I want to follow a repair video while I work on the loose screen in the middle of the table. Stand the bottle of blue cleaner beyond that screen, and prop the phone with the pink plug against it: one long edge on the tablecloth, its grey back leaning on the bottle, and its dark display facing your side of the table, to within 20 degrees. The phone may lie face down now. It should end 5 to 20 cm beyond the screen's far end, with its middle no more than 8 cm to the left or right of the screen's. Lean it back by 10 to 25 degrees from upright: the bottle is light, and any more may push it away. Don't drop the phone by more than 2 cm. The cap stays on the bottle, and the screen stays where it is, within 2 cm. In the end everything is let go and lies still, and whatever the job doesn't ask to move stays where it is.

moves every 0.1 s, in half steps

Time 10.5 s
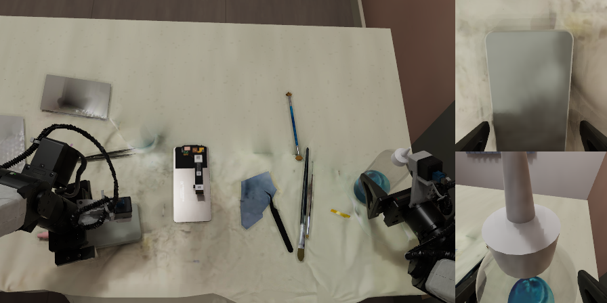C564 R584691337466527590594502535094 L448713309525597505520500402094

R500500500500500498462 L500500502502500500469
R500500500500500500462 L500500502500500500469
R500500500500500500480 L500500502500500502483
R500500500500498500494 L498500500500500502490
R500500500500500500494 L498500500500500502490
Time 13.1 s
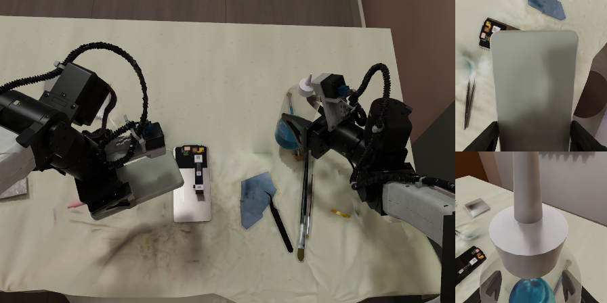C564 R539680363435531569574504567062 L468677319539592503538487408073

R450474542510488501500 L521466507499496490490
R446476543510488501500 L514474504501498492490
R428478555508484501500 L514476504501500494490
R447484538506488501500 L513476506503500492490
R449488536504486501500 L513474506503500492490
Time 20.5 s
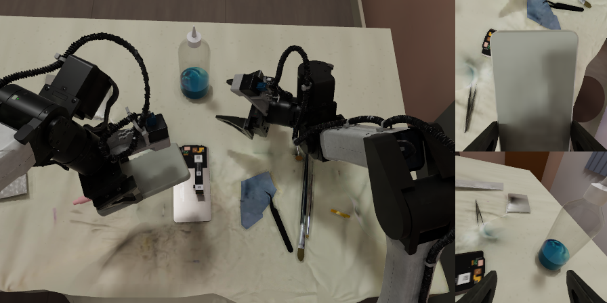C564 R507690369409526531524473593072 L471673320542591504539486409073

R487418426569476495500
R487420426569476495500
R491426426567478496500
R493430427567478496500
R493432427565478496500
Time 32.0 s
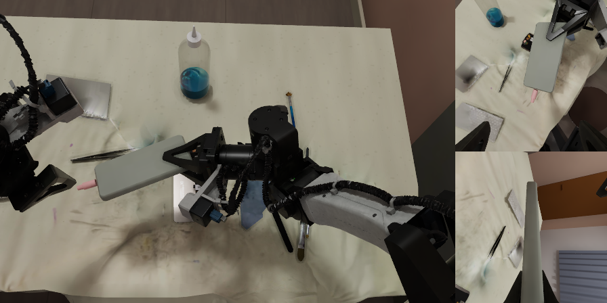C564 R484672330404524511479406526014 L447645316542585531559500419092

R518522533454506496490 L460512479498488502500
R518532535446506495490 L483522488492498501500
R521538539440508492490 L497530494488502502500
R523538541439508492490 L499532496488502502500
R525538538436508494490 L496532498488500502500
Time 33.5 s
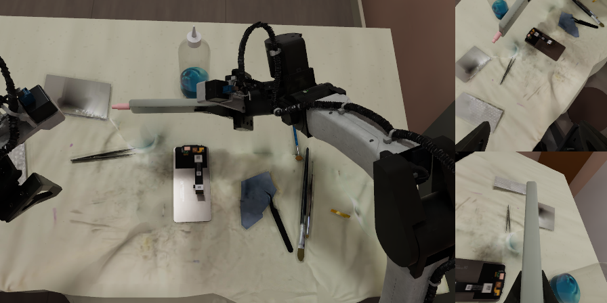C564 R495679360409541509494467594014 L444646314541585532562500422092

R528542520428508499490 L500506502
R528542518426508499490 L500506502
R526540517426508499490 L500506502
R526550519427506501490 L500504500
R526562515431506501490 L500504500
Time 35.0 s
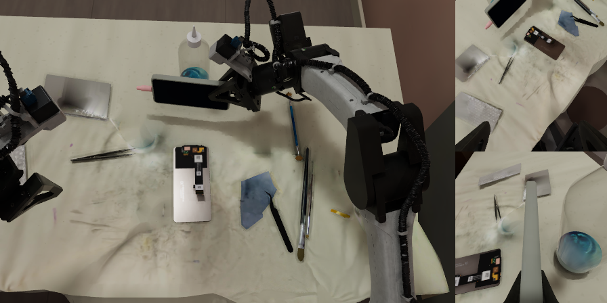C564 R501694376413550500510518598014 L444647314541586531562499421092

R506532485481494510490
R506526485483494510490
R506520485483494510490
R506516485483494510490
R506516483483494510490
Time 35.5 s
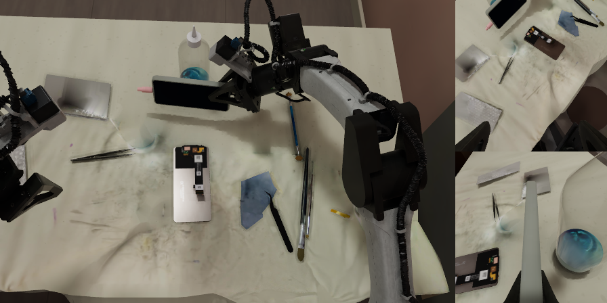C564 R501695376413550499510519598014 L444647314541586531562499421092

R507518481483494510490
R507520481483494510490
R507520481483494510490
R507520479483494510490
R507520479483494510490
R507520479483494510490
R507520481483494510490
R507520479483494510490
R505518480485494508490
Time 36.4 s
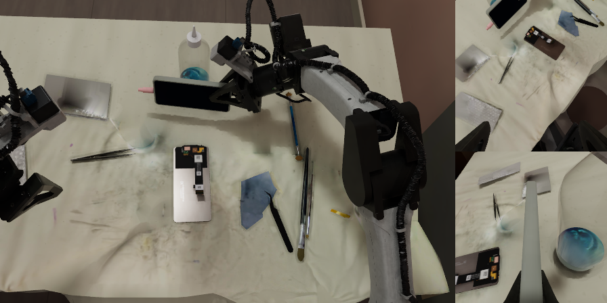C564 R501696376413549498510520597014 L444647314541586531562499421092

R502514482487494508490
R500512482487494508490
R500514482487494508490
R502514482487494506490
R502514482487494506490
R502512482487494506490
R502510484489494507490
R500508486491494509490
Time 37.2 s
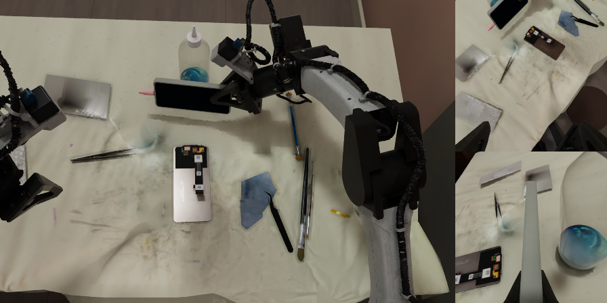C564 R502697375413549497510523597014 L444647314541586531562499421092

R500508486491494509490
R500508488491494509490
R500510488491494509490
R500508488491494507490
R500508488491494507490
R500508486491494509490
R502508486491494507490
R502510486491494507490
R502510486491494507490
R501512490491496509490
R501516496491496509490
R502518502493496509490
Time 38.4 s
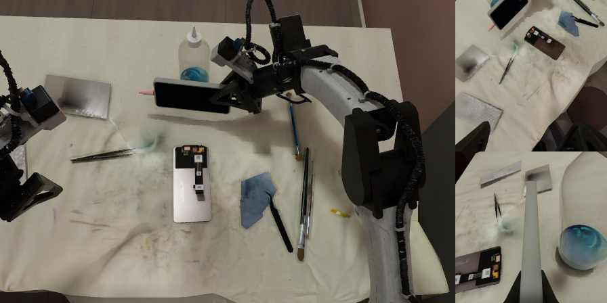C564 R501697376413549497510523597014 L444647314541586531562499421092

R501520506493496509490
R501516508493496509490
R501512508493496509490
R501512506493496509490
R502514502491496509490
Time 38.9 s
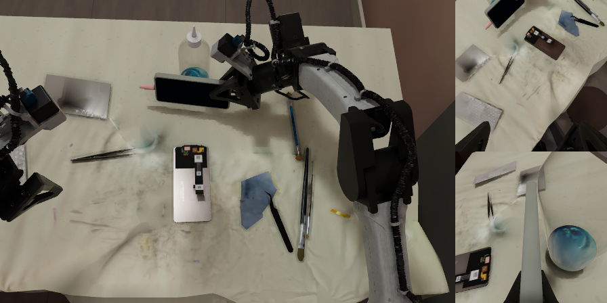C564 R501699380413549499510521597014 L444647314541586531562499421092

R504518501489496509490
R504520501489494509490
R504520502489494509490
R504518501489496509490
R507522495489496509490
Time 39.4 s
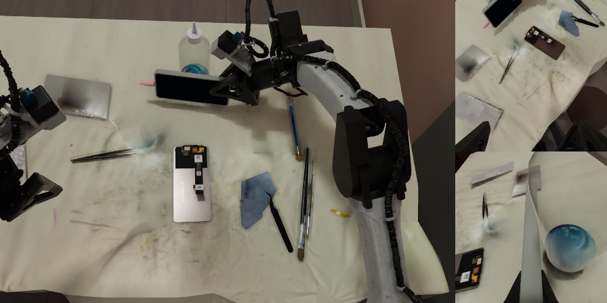C564 R501701383412548498510522597014 L444647314541586531562499421092

R505524489487496506490
R504522488489496507490
R504524488489496507490
R504524488489496507490
R504524488489496507490
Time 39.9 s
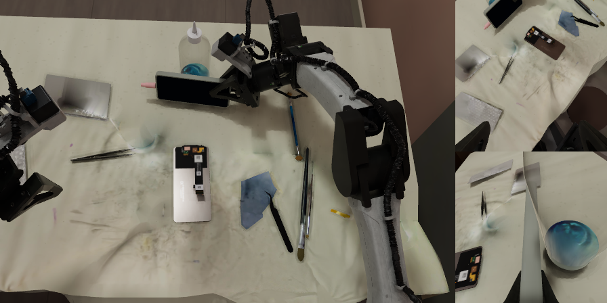C564 R501703383412548498510523597014 L444647314541586531562499421092

R504528488487496506490
R504528488489496507490
R503528490489496507490
R504528488489496507490
R503530490489496507490
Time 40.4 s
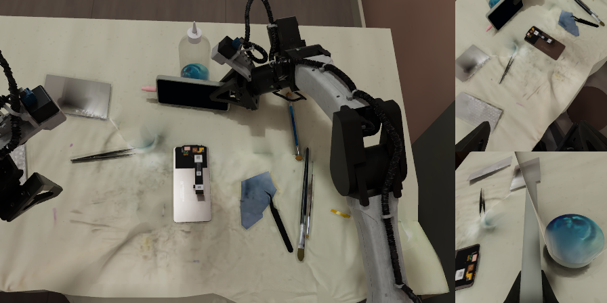C564 R501705383412548497510525596014 L444647314541586531562499421092

R503534490487496506490
R503532490489496507490
R500500500500500500490
R500500500
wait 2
R500502500500500500514
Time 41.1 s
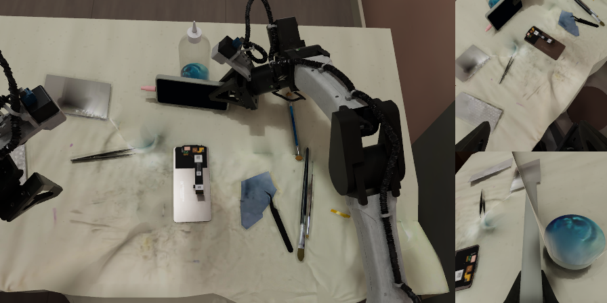C564 R501706383412547496509526596014 L444647314541586531562499421092

hold
hold
R500502498500500500490
R500502498500500500490
R500502498500500500494
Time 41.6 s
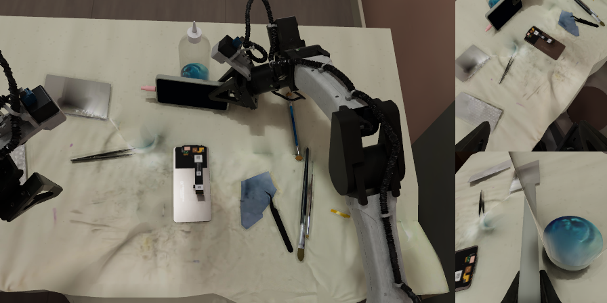C564 R501706383412546497510525596017 L444647314541586531562499421092

R501504496
R501504496
R501504496
R501504496498498500505
R501504496498498500505
R502504496
R503508492
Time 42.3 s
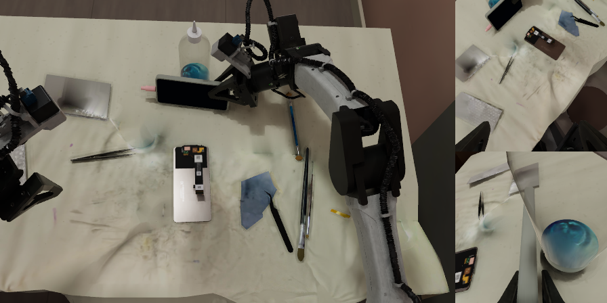C564 R501704384411546498510524597021 L444647314541586531562499421092

R503512490
R503512490
R503512490496498498527
R503512490496500498527
R503512490496500498514
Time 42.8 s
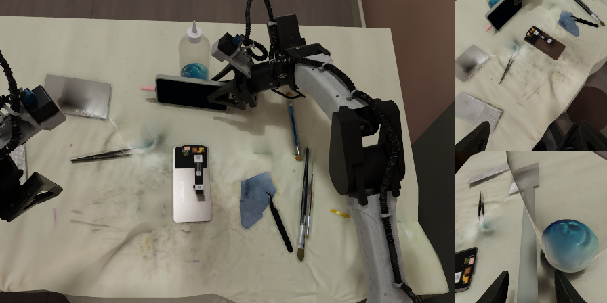C564 R501704384411546498510524597048 L444647314541586531562499421092

R503512490
R503512490
R503512490
R519504490
R533496492
R560480492
R582464490
R589428481498500500500
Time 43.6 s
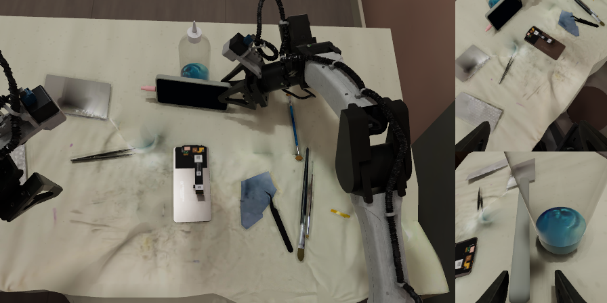C564 R508705385412548499512524596048 L444647314541586531562499421093

R584394472504500502500
R564364460507500505500
R547358446507500505500
R525408449501496506500
R511460459495496505500
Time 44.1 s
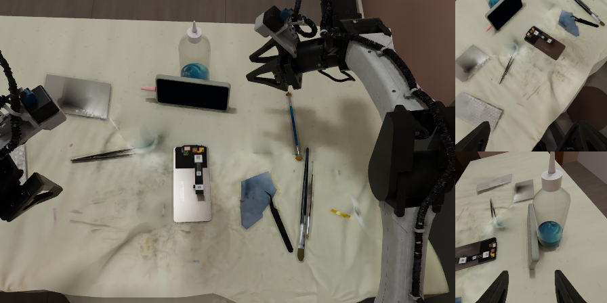C564 R519680383412546507515513598048 L444647314541586531562499421092

R506504469487496504500
R506522470484496502500
R505514476488496502500
R505512478488496502500
R505512478488496502500
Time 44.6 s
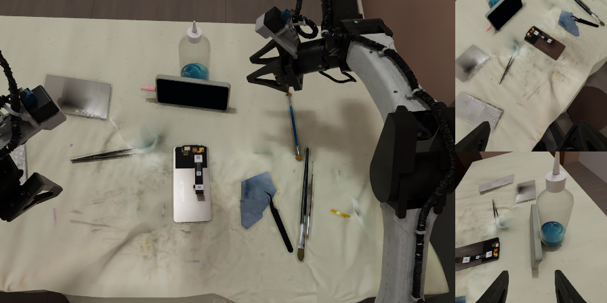C564 R519681382412547506514515598048 L444647314541586531562499421093

R505510480490496503500
R505510480490498503500
R504510482490498503500
R504510482490498503500
R504510482490498503500
R504510482490498503500
R504510482490498503500
R504510482490498503500
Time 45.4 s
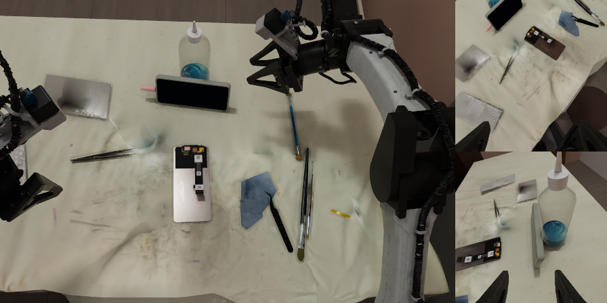C564 R520681381412547505514517598048 L444647314541586531562499421093

R504508484492498503500
R503504490
R502500496
hold
hold
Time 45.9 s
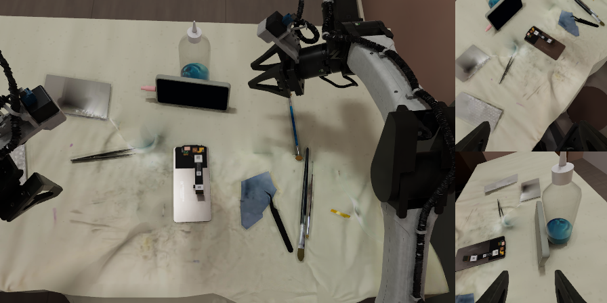C564 R520682379411546503513520597048 L444647314541586531562499421093

hold
hold
hold
hold
hold
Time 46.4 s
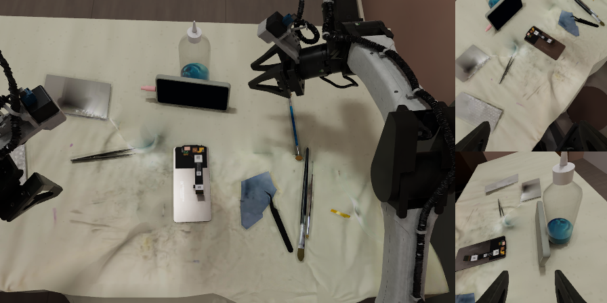C564 R520682379411546502513520597048 L444647314541586531562499421093

hold
hold
hold
hold
hold
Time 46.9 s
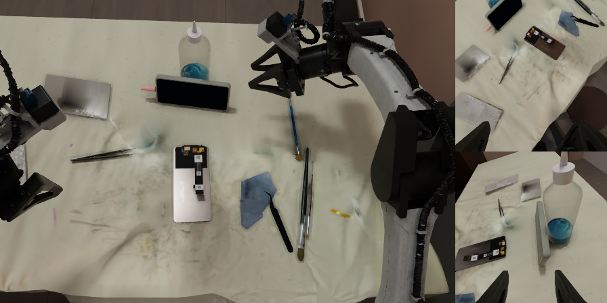C564 R520682379411546502513520597048 L444647314541586531562499421093

hold
hold
hold
hold
hold
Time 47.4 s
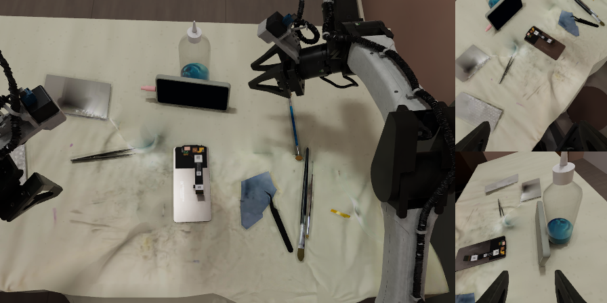C564 R520682379411546502513520597048 L444647314541586531562499421093

done
